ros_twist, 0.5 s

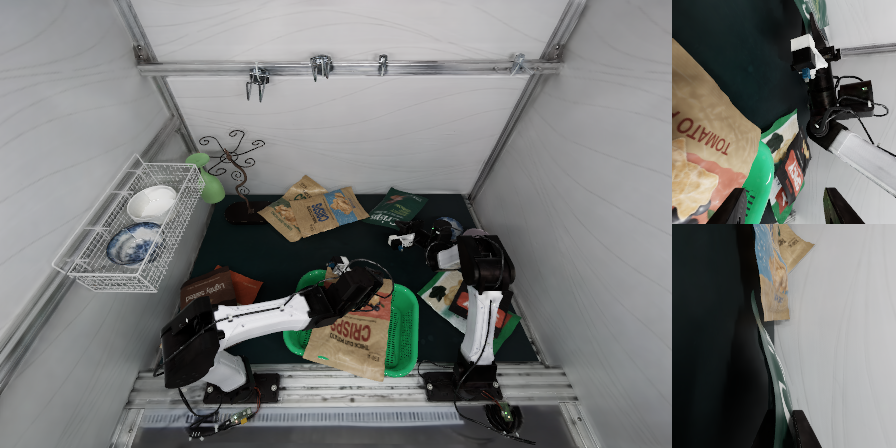R 527 -195 85, 76 63 -17, 24 -2 97, 8. L 235 -65 189, 62 -59 -52, 27 -46 85, 46. Camera -132 50 885, 64 -1 -77, -1 -100 0

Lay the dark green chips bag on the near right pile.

right_twist: {linear: {x: 0.000, y: 0.000, z: -0.001}, angular: {x: 0.00, y: 0.00, z: 0.00}}
right_gripper: {position: 0.001}
left_twist: {linear: {x: 0.000, y: 0.000, z: 0.000}, angular: {x: 0.00, y: 0.00, z: 0.00}}
left_gripper: {position: 0.045}
